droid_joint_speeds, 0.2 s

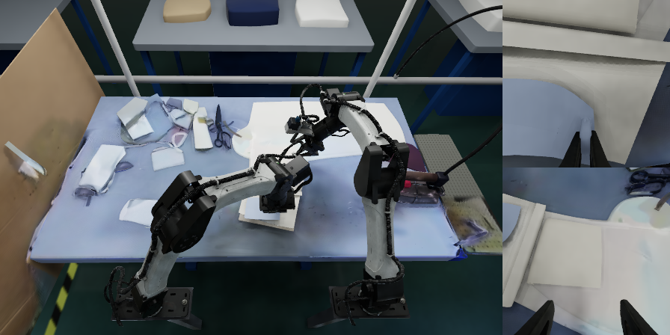R joints 8 140 130 -78 -42 -85, 464 -125 109, -5 67 -74, 100 7 -1, 61. L joints -54 121 95 -55 -1 -54, 262 -56 54, 10 -12 -99, -1 -99 12, 8. Camera -105 40 825, 56 -2 -83, -1 -100 1

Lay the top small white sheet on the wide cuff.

[0.00, 0.00, 0.00, 0.00, 0.00, 0.00, 0.34, 0.00, -0.01, -0.02, 0.00, 0.00, 0.00, 1.00]
